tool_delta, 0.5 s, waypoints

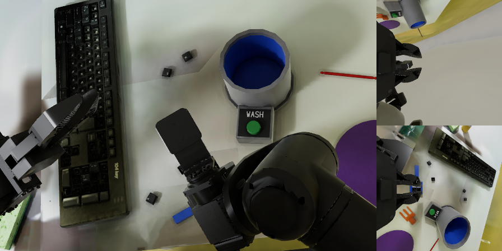R -129 782 154, -17 92 34, 89 -1 47, 15. L -279 577 234, 80 -45 40, -23 -84 -49, 32. Camera 849, -21 93 30, 98 22 0

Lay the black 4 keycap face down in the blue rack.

R544453549505513490506 L500500500500500500501
